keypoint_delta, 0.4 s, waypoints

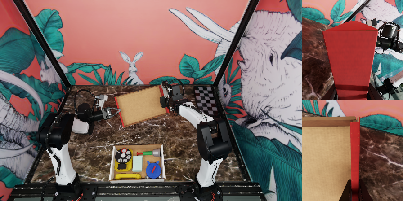R 85 721 615, -24 65 72, 94 -2 33, 9. L -186 731 532, 95 1 32, 21 -77 -61, 43. Camera 870, 0 77 64, 100 0 0

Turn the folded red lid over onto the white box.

R499500502483498495516499506 L500501498491533528509467476
